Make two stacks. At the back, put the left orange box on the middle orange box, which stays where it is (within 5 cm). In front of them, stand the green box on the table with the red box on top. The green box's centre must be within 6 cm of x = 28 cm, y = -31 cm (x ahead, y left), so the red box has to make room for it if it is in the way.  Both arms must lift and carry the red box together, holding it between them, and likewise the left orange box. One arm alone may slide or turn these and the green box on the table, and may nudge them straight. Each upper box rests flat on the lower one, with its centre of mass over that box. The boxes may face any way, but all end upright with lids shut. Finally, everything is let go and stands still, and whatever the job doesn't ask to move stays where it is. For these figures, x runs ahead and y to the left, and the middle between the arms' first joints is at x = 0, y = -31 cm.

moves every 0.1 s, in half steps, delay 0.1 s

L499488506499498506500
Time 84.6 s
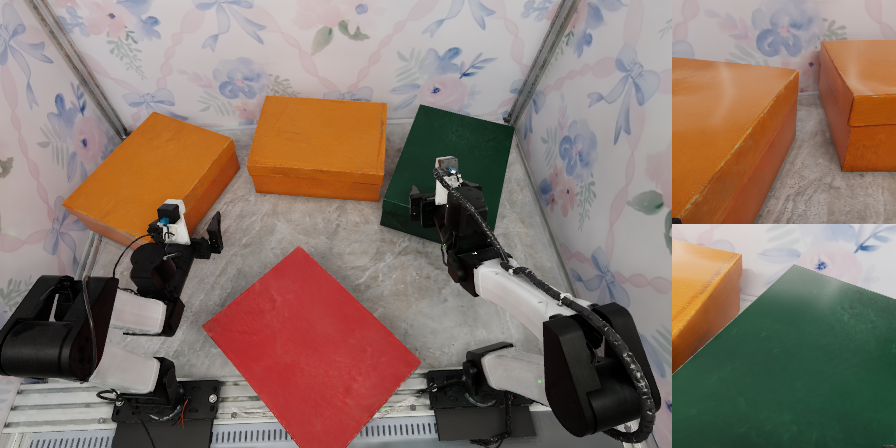C558 R556673382499532595599488505095 L425682373510511599599502490094

L500476513498494512500
L481456533492488525500
L461442550487482534500
L417458565467476542495
L381492569446472544495
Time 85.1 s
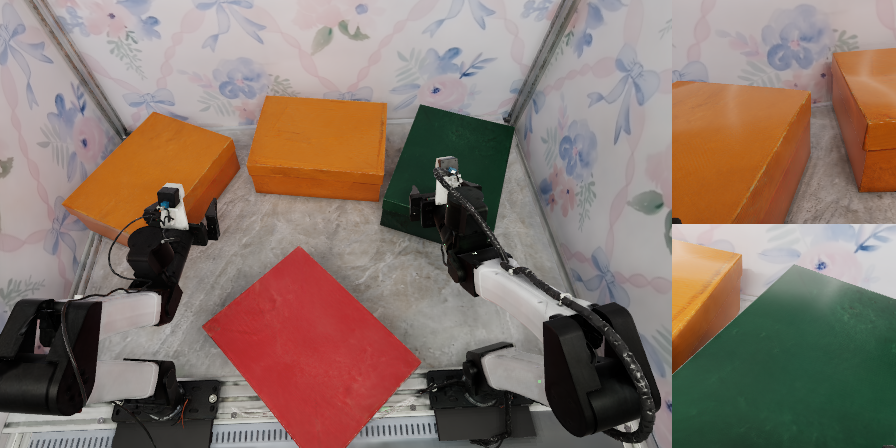C558 R556673382499532595599488505095 L423672379504512599599511495093

L355526567430474543474
L354546560423480536477
L360564553417488534460
L365562552416492531468
L367548548420496533460
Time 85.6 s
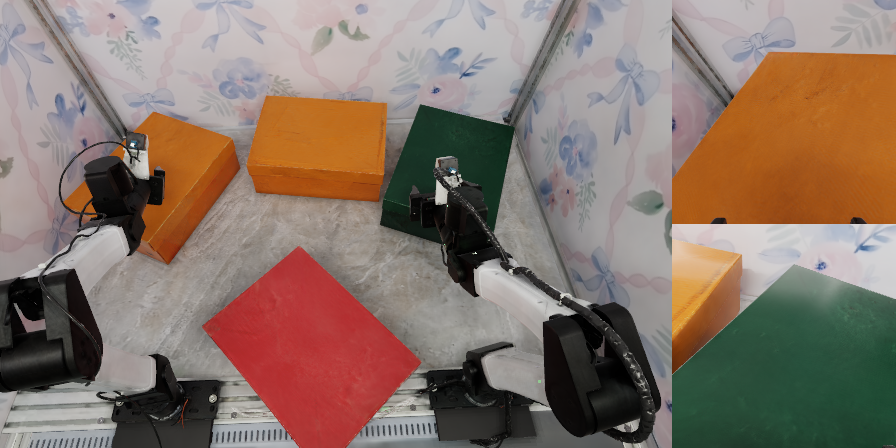C558 R556673382499532595599488505095 L394670397479542588594535506047

L368538546421498536471
L361536534420498537480
L355538524418496536494
L363550508422494534500
L376556496426494529500
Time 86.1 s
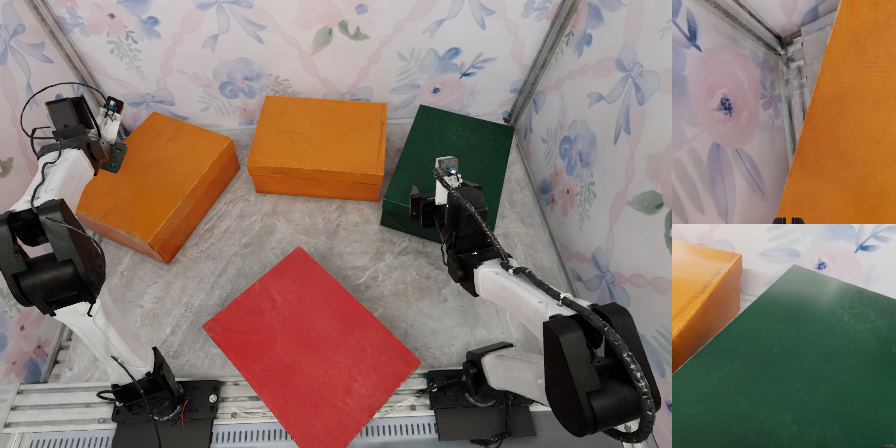C558 R556673382499532595599488505095 L365672413463568564583554491003

L412560483440498521500
L439552479451500513500
L468534474467500508500
L483516480480500503500
L491506482487500502500
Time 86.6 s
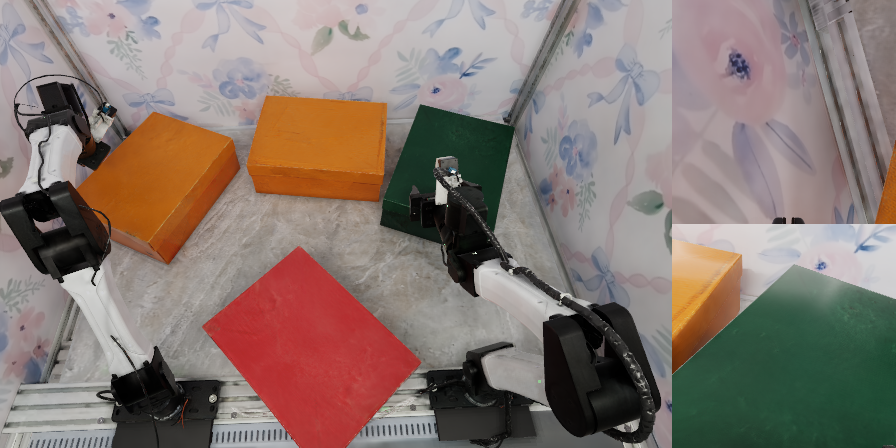C558 R556673382499532595599488505095 L351681415454578542577558475003

L490500488495500502500
L489498494
L491496495
L489496494
L489496494
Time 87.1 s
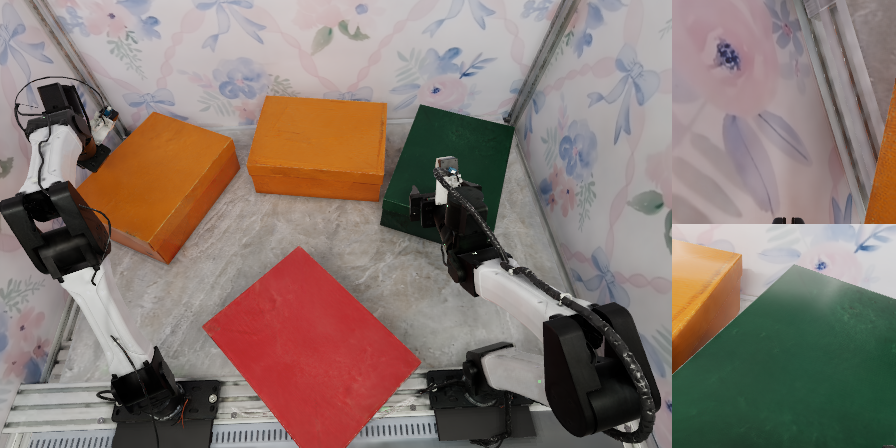C558 R556673382499532595599488505095 L351682413454579540577558473003

L489496494
L489496494
L489496494
L491496495
L495496497
L497496501
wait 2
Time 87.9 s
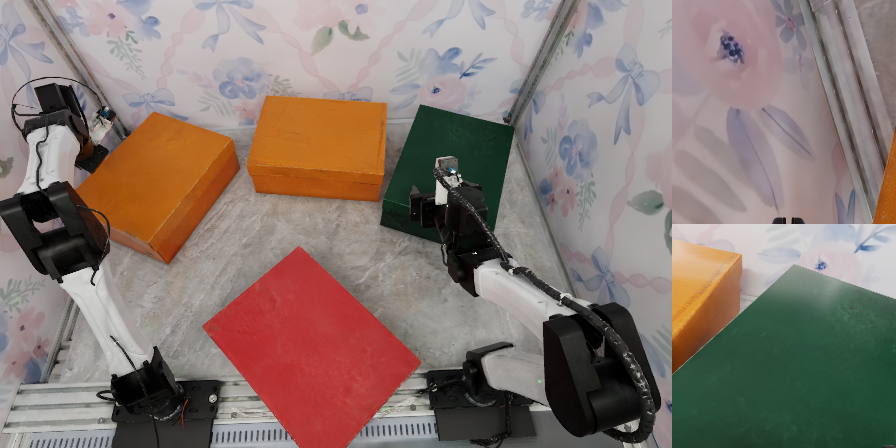C558 R556673382499532595599488505095 L350681413454579539577558473003

hold
L500504500
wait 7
L498514504490498502500
L495524504485498503500
L492548507478498507500
L496570503474498507500
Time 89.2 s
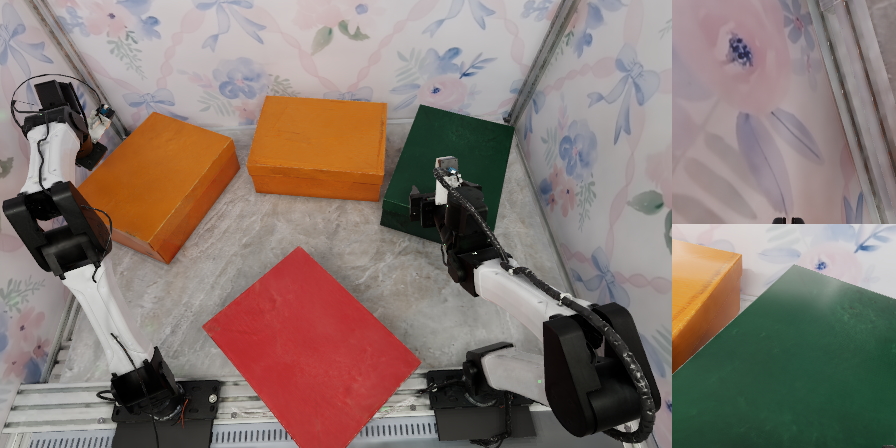C558 R556673382499532595599488505095 L348682414452579537576559473003

L504570497473498504500
L514558494476500503500
L541542490480502492500
L561532487484504483500
L577528486495500470500
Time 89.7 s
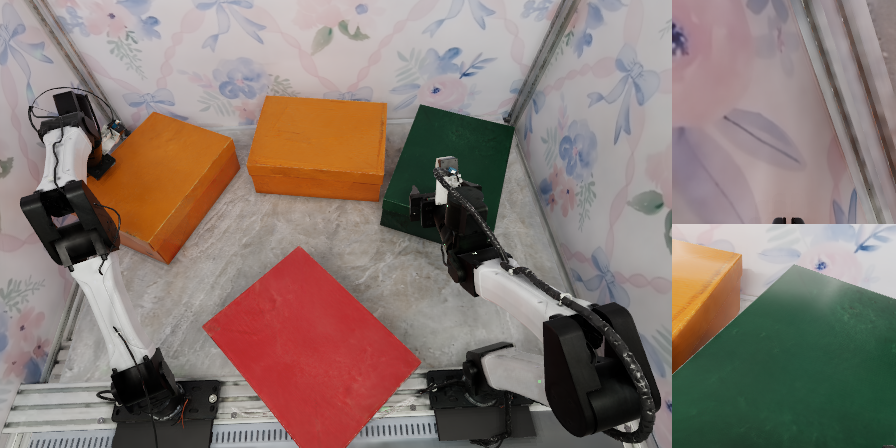C558 R556673382499532595599488505095 L347693413450583525575556466003

L589532485505496460500
L597532478512494450500
L602532472515494440500
L600534464507494438500
L596536458498494438500
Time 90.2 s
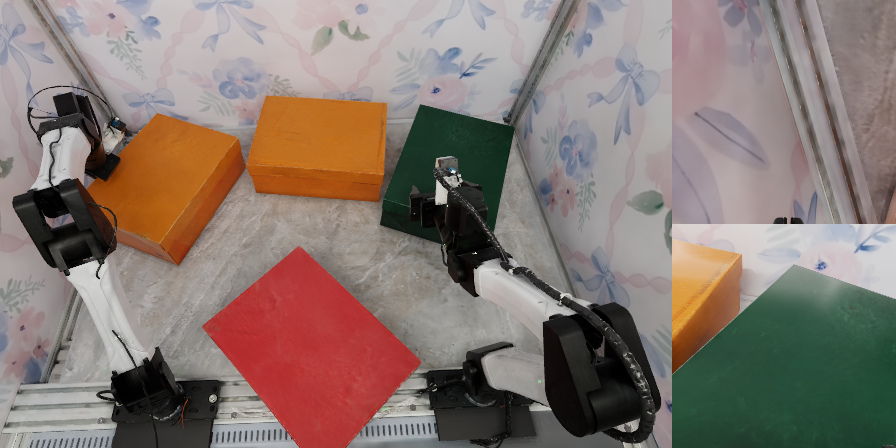C558 R556673382499532595599488505095 L354693412460587530584547474002

L586534457492496446500
L581532452486498452500
L577530447483500459500
L574528448483500464500
L564522454483500471500
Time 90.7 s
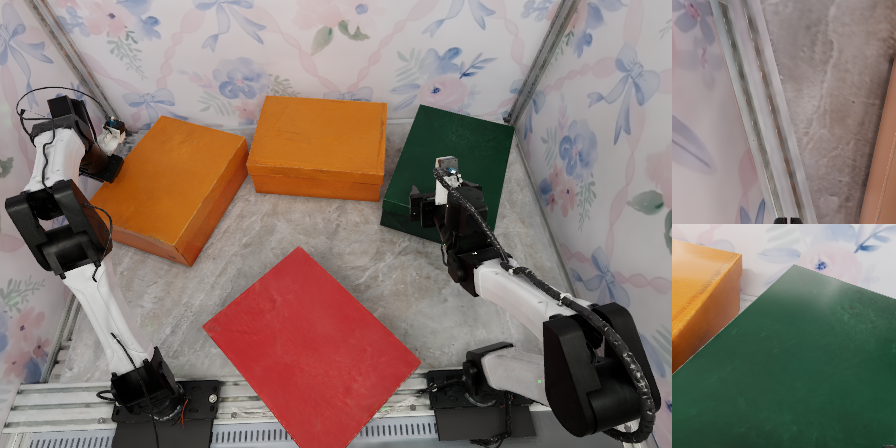C558 R556673382499532595599488505095 L360695409477592532592531477002

L555514463487500477500
L519494481494500486500
L486480497498500490500
L487458511508500493500
L491450522516502495500
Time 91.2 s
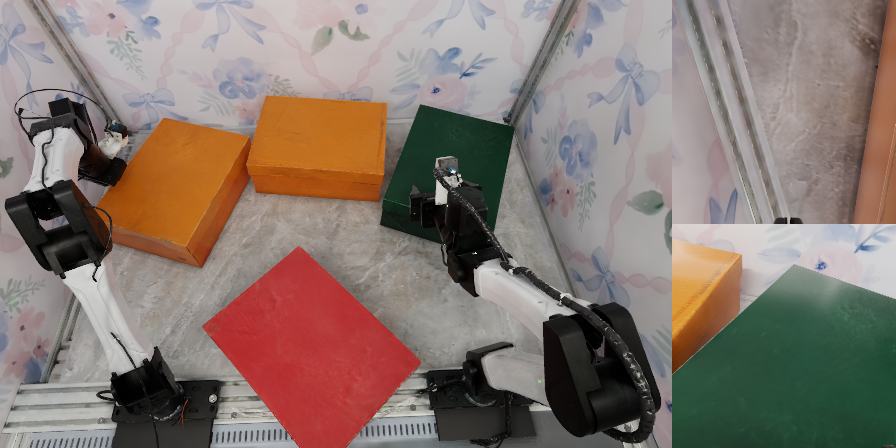C558 R556673382499532595599488505095 L362694407483594529594524477002

L527438534525504491500
L557416559537508490500
L595402585548510486514
L628392605554512483514
L659400610554512478540
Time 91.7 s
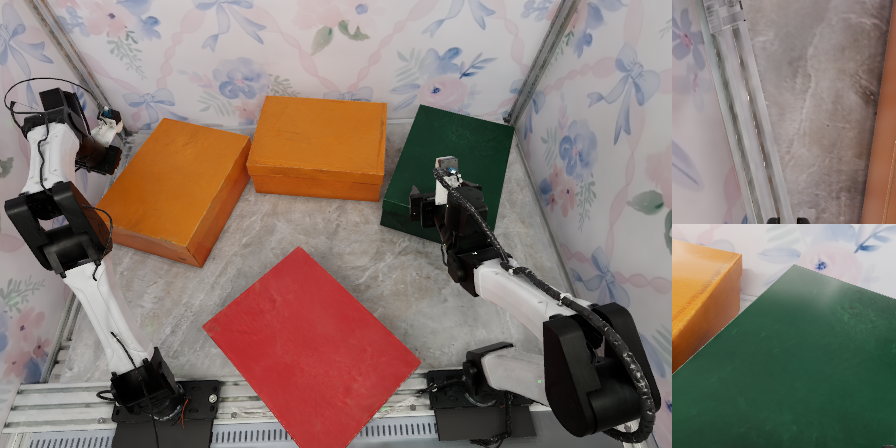C558 R556673382499532595599488505095 L365688415487590541595523479012

L670420606550512474534
L669446596544510471540
L661460593542508470534
L658466591544508471535
L659468594546510472519
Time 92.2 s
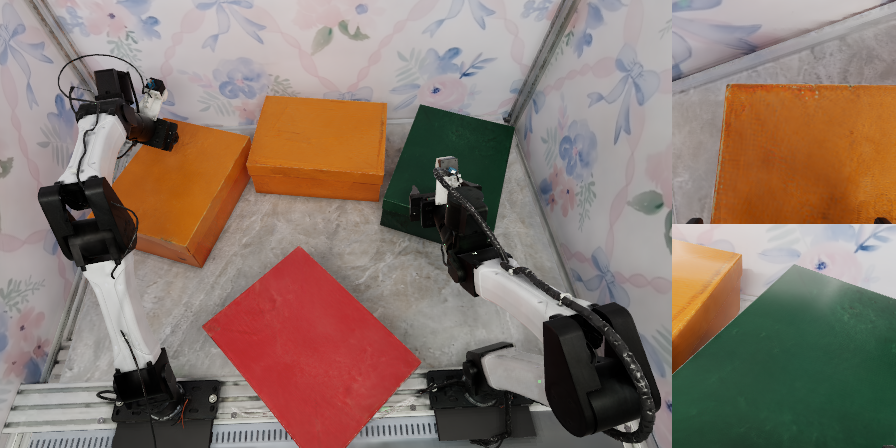C558 R556673382499532595599488505095 L396681434501578562596517477081

L651476587543510473507
L641486584541512474500
L610504566532508478500
L582516550523506482500
L551510528515504488500
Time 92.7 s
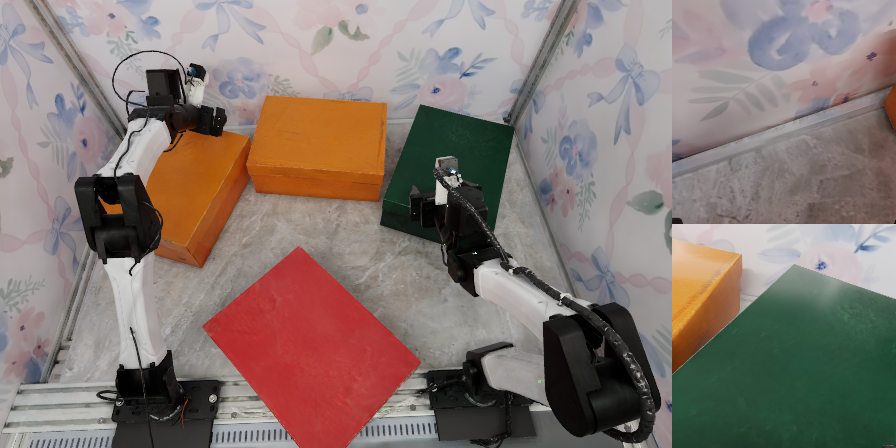C558 R556673382499532595599488505095 L422680448514562577596511473093

L531496518512502490500
L520492510508502493500
L518496505505504494500
L519500503505504496500
L517500502505504496500
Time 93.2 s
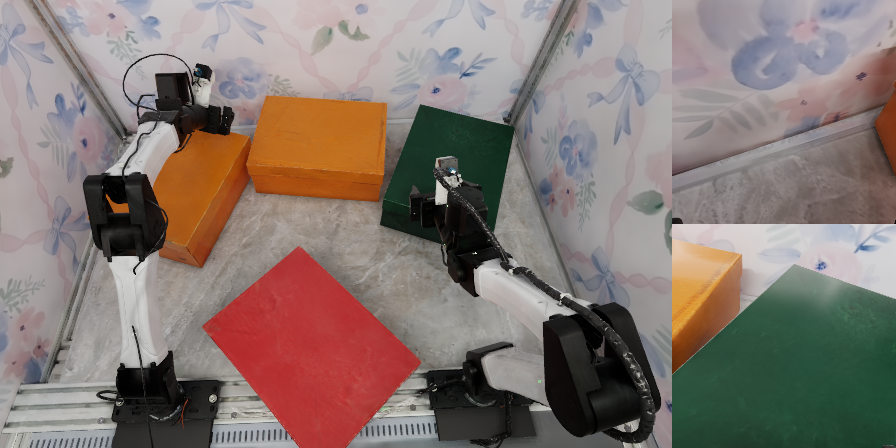C558 R556673382499532595599488505095 L424680451516558580596509474093

L517500502503504495500
L518502500502504496500
L518502500502504496500
L518504500502504496500
L518504500502504496500
L518504500502504496500
L518502500502504496500
L518504500502504496500
L518504500
L516504499
L516504499
L516506499
L516504499
L516504499
L516506499
L516506499
L516506499
L516506499
L516506499
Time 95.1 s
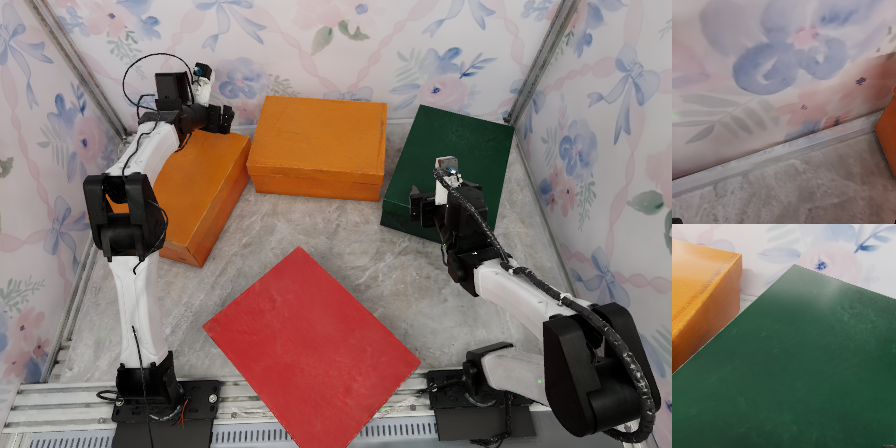C558 R556673382499532595599488505095 L425679451516557580596509474093

L516504499
L513500500
L509498500
hold
hold
